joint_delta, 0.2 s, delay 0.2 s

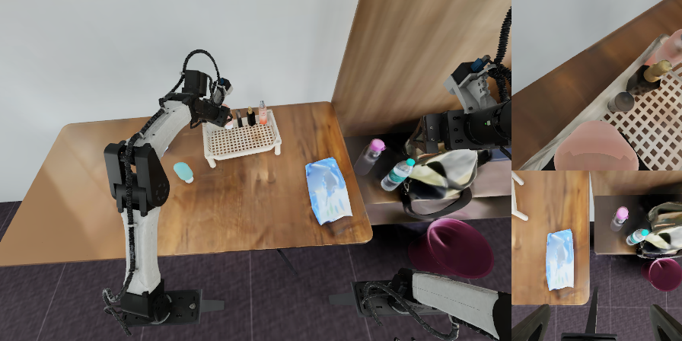R joints -12 76 98 -84 -6 -11, 272 -352 321, 48 1 -88, 0 -100 -1, 94. L joints -13 139 124 -37 14 18, 593 134 115, 53 -37 -76, -58 -81 -1, 38. Camera 0 1 700, 51 5 -86, -4 -100 -8

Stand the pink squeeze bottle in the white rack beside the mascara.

L500527508509501493490
